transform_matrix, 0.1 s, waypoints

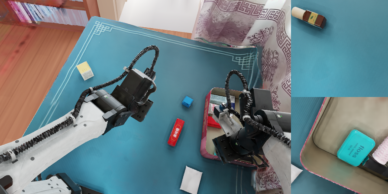R 264 -182 109, 0 1 -100, 58 -81 0, 57. L 333 117 106, 51 -6 -86, -24 -97 -8, 54. Camera 94 18 699, 40 13 -91, 30 -95 0
right matrix: 0.813 0.582 0.005 0.264 0.582 -0.813 0.006 -0.182 0.007 -0.002 -1.000 0.109; gripper: 0.057
left matrix: 0.823 -0.238 0.515 0.333 -0.243 -0.968 -0.060 0.117 0.513 -0.075 -0.855 0.106; gripper: 0.054

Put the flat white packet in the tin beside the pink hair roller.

right matrix: 0.705 0.709 -0.007 0.238 0.708 -0.705 -0.033 -0.173 -0.028 0.018 -0.999 0.117; gripper: 0.063
left matrix: 0.830 -0.369 0.418 0.341 -0.371 -0.925 -0.080 0.155 0.417 -0.089 -0.905 0.119; gripper: 0.055
